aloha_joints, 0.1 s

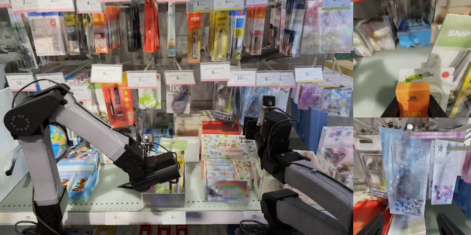R joints 16 18 13 12 26 -3, 254 -308 276, 98 -17 10, -17 -99 -1, 70. L joints -82 89 45 -28 -65 -70, 196 58 129, 92 0 -39, 0 -100 -2, 34. Camera -517 -37 609, 92 1 -39, 0 -100 -1
[-1.428, 1.556, 0.786, -0.488, -1.143, -1.221, 0.37, 0.281, 0.316, 0.232, 0.210, 0.455, -0.048, 0.76]

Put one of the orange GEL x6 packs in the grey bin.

[-1.436, 1.584, 0.757, -0.464, -1.167, -1.269, 0.00, 0.281, 0.316, 0.232, 0.210, 0.455, -0.048, 0.76]
